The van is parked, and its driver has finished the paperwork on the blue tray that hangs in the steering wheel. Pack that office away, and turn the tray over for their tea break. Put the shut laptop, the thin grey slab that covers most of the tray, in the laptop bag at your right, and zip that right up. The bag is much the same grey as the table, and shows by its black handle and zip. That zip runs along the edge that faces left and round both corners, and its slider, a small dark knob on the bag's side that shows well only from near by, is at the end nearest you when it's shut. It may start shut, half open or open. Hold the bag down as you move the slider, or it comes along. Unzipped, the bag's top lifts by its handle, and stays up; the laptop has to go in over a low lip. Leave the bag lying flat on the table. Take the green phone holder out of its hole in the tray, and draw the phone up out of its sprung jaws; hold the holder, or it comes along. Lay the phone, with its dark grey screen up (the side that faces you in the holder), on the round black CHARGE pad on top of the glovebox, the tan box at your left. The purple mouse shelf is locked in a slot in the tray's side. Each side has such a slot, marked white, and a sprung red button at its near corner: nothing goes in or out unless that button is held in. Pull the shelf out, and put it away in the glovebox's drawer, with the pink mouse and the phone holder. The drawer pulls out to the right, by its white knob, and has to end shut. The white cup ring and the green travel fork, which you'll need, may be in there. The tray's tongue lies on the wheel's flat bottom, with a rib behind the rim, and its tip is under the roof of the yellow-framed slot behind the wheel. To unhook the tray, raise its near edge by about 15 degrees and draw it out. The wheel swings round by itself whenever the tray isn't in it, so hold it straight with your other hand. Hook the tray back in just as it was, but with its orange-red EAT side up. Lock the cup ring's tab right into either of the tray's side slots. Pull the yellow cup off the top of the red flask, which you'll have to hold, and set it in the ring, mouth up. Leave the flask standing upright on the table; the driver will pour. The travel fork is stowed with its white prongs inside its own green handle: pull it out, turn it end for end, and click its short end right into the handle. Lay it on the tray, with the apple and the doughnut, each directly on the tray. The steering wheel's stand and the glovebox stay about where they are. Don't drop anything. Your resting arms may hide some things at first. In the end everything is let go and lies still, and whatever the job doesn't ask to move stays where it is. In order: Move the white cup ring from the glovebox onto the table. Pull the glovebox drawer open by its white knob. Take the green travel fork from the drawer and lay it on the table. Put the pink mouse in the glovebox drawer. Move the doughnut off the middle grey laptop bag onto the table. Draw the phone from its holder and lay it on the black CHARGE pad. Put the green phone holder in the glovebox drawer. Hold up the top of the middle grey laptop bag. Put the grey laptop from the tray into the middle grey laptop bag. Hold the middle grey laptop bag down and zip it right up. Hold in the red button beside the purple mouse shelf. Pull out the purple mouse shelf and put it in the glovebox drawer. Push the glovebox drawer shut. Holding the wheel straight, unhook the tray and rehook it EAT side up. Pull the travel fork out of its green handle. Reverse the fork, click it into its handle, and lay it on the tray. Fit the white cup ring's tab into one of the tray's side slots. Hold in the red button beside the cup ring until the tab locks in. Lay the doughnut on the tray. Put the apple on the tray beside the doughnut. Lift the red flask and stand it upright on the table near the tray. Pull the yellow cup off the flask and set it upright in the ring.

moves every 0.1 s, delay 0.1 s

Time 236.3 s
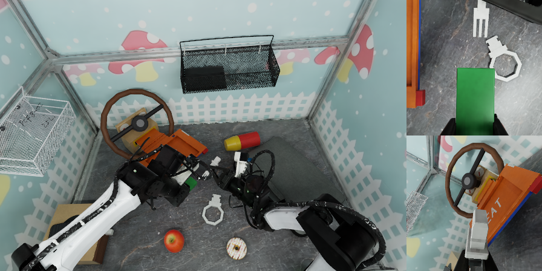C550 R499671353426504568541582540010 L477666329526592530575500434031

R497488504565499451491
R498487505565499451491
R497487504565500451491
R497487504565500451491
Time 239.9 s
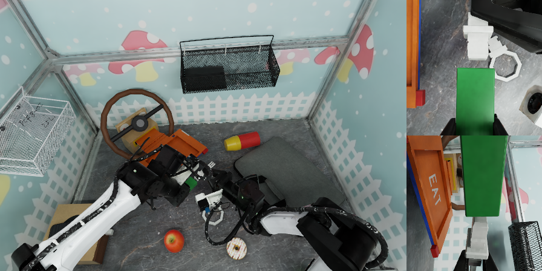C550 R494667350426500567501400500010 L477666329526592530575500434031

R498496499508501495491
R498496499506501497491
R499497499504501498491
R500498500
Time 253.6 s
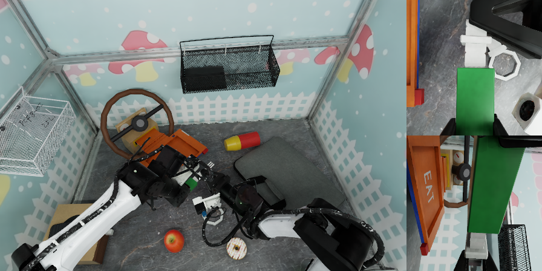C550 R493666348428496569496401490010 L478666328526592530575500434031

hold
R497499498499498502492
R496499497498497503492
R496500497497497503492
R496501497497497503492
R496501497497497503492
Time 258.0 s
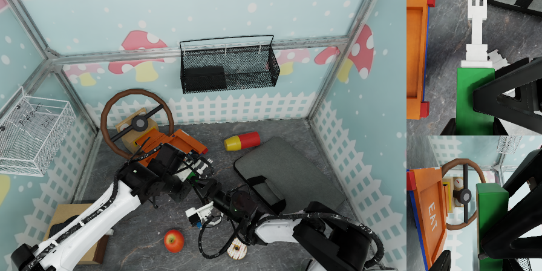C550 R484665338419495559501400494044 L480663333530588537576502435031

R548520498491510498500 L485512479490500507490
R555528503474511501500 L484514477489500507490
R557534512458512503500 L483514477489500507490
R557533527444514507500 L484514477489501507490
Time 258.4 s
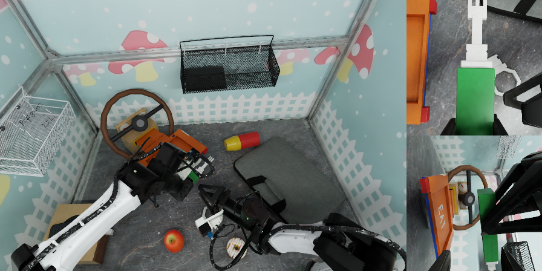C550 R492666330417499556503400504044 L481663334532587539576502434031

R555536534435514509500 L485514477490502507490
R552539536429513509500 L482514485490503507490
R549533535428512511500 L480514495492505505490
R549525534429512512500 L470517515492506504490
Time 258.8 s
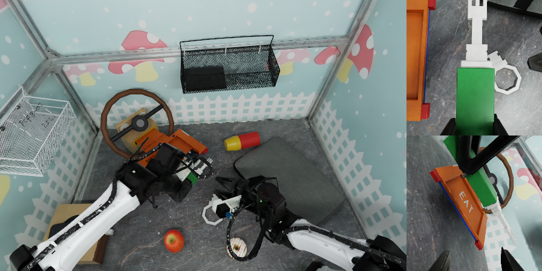C550 R505668337418518555518417553044 L479663333531587537575502434031

R549522531430512513500 L464520529493507504490
R549521532434512512500 L459524543493506503490
R548523533438512511500 L460521549494507501490
R543524531450512507500 L461518550494507500490
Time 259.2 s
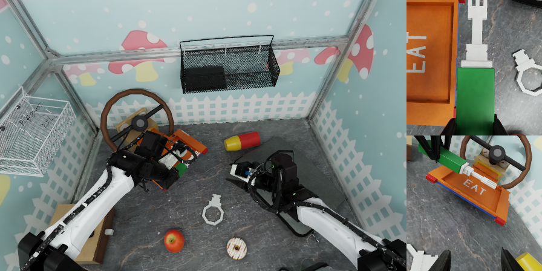C550 R517666347416532544532464588044 L466668347529589536576501435031

R538521528462512505500 L462516550494507499490
R529519520477511501500 L464517549494506498490
R525518518488511498500 L465519547494505498490
R522517515493511496500 L474526534493504498490
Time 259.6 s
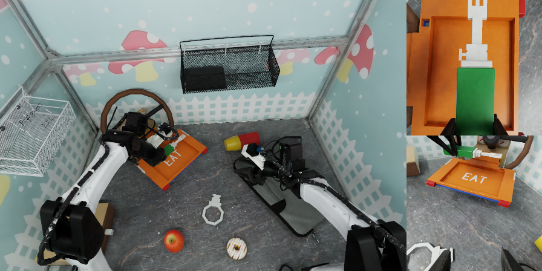C550 R523667353414537536537495593044 L452671371529588538576503435031

R521517516495511495500 L483531521493503498490
R521517516495511495500 L495535503492503498490
R521517517495511495500 L502534497493503498490
R521516517495511495500 L506536489492503498490
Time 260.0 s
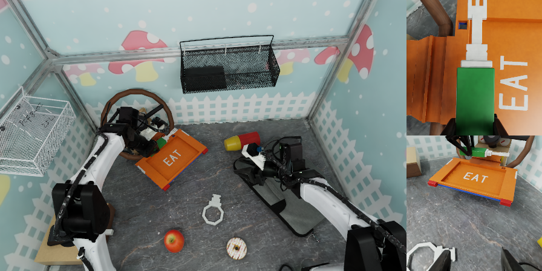C550 R523667352414537535537497593044 L444678382529587540577503437031

R521516517496511495500 L506542482489503498490
R519515515496510495500 L506535482488503499490
R514511511498508496500 L505524484490503499490
R508507507499505497500 L505517487492503499490
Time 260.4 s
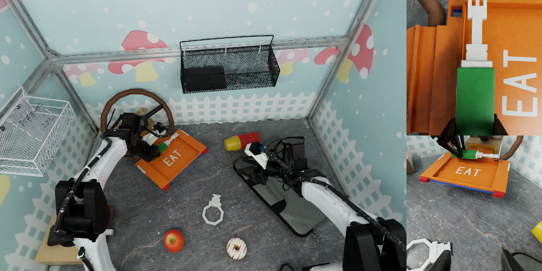C550 R527670355417540539542499591044 L444684381529588538577502436031

R504504504 L505516486491502498490
R502502502 L505517485490502498490
L505517484490502498490
L505517484490502499490
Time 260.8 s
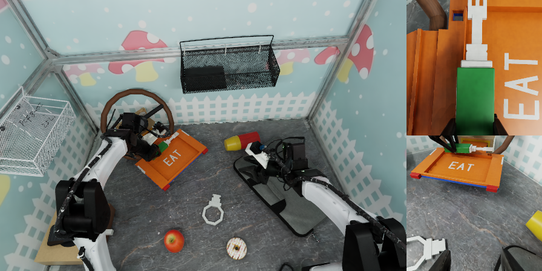C550 R529671356420542542545498589044 L445685382530587538576502435031

L503514485491501499490
L502510488493501500490
L502505492496501500490
L502502496
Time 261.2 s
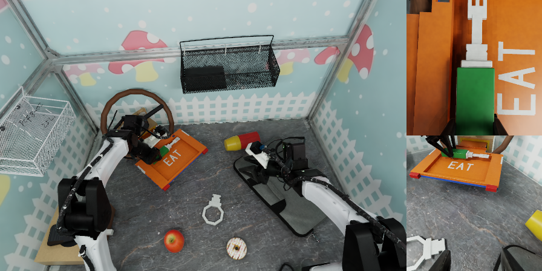C550 R529671356420542542546498589044 L445688379531590532576497435031

hold
hold
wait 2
L499500500500500500516
L499500500500500500516
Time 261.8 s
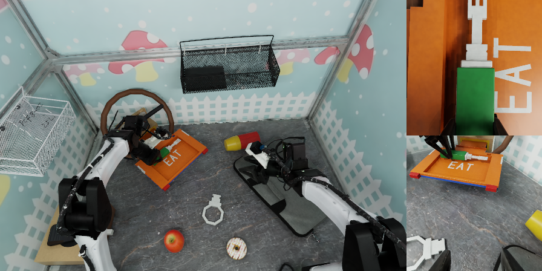C550 R529671356420542542546498589044 L445689378531590530575496434031

L499497496498500500514
L498495492496499500500
L498477494497497500500
L497458499499495501500
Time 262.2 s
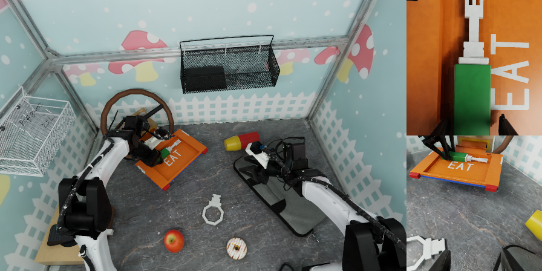C550 R529671356420542542546498589044 L445689376531591528575494434045

L510447495504489500500
L523448486507483500500
L539466463505479500500
L547472454507476500500
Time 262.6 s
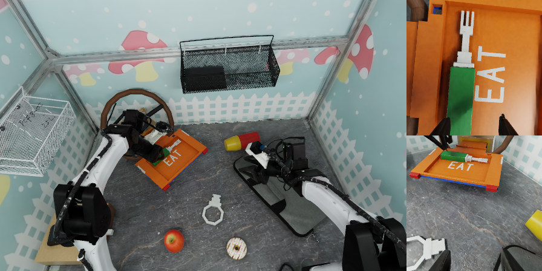C550 R529671356420542542545499589044 L451678373530590531580495440045

L547482452509474500500
L544489456510472499500
L542498460511471499500
L542504463511471498500
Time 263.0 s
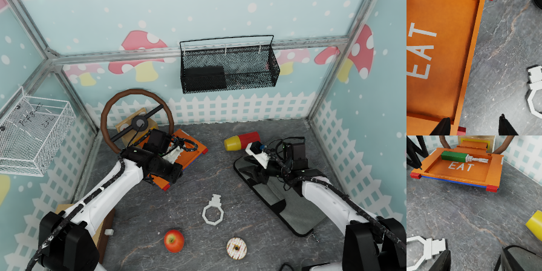C550 R529671356419542542545499589044 L470677350524590535587496451045

L541511465511471497500
L541515466511471496500
L541519466511473495500
L544521466511476495500
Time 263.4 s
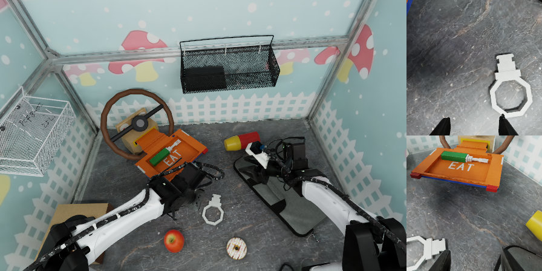C550 R529671356419542542545499589044 L487686331517590540593498464045

L539526479510481496500
L533533491508486497500
L515533507506489500500
L501529519506491502500
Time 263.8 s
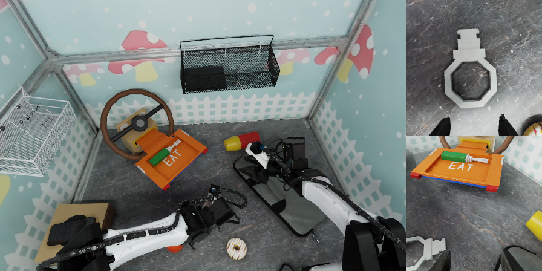C550 R529671356419542542545499589044 L501698318514589543596498472045

L497513520506493501500
L495502518507494500500
L496495515507495500500
L496494512506496500500
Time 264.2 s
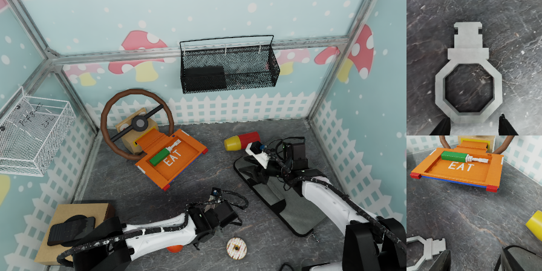C550 R529671356419542542545499589044 L502705319512589544597499475045

L494495511506496501500
L494495511506496501500
L494495509505496501500
L496496507503497501500
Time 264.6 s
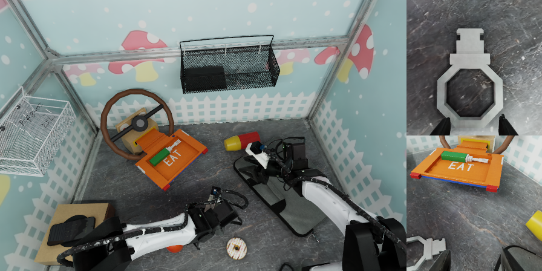C550 R529671356419542542545499589044 L501704321512588547597500476045

L498497504
L499497502
L501498500
L501498500
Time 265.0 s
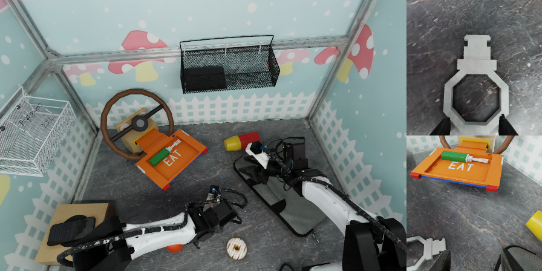C550 R529671356419542542545499589044 L500704322510587549598501478045

L501498499
L501498499
L501498500
L501498499
L501498500
L502498500
L502498500
L502498500
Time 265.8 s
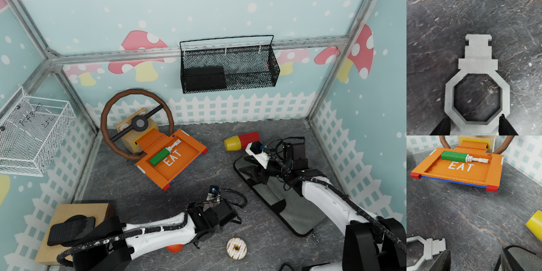C550 R529671356419542542545499589044 L500704322509587549598501479045

hold
hold
L502499500500500499540
L502499499500501499540
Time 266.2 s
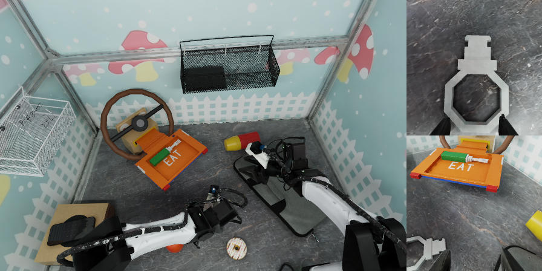C550 R529671356419542542545499589044 L500703323510587549598501479054

L503499500500501498527
L503499500500501498508
L504501502
L505504505501501498500
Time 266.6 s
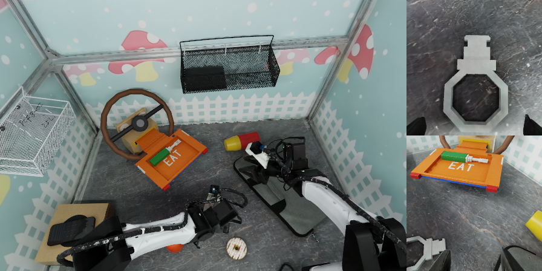C550 R529671356419542542545499589044 L501703322510587549598501478091

L506509508501501498500
L506514510
L504520510
L503525509
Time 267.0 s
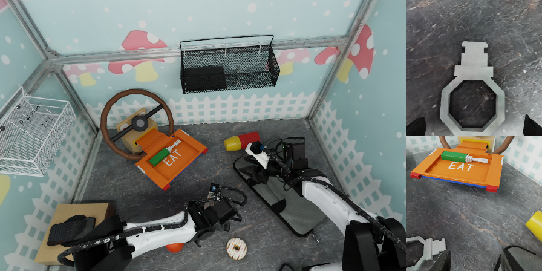C550 R529671356419542542545499589044 L502704324512586550598499479091

L501526508
L499528506499501502500
L498524503
L497520500498501502500
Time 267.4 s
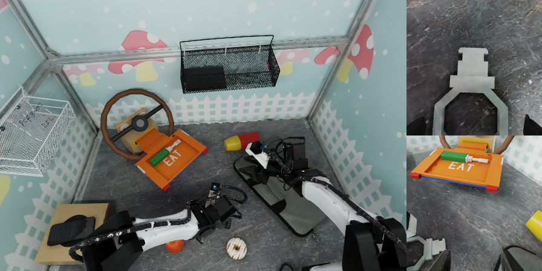C550 R529671356419542542545499589044 L503708328512586550598498479091

L496516498498502502500
L496514498
L496514497499501502500
L495514496498501503500
